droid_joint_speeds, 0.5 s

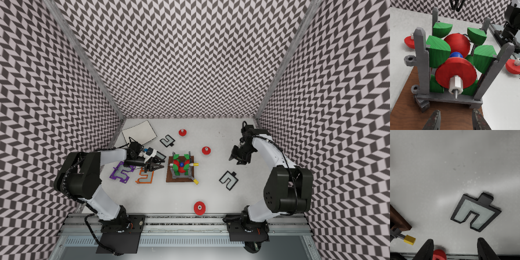R joints -2 93 72 -71 -14 22, 281 -274 121, -2 26 -97, -42 -88 -23, 44. L joints -1 103 49 -35 74 79, 271 137 108, -2 -97 -25, -98 -3 18, 31. Camera -45 -55 799, 63 1 -77, 0 -100 -1

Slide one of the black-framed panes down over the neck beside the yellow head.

[-0.06, 0.11, -0.08, 0.08, 0.08, 0.31, 0.52, 0.00, 0.00, 0.00, 0.00, 0.00, 0.00, 0.66]
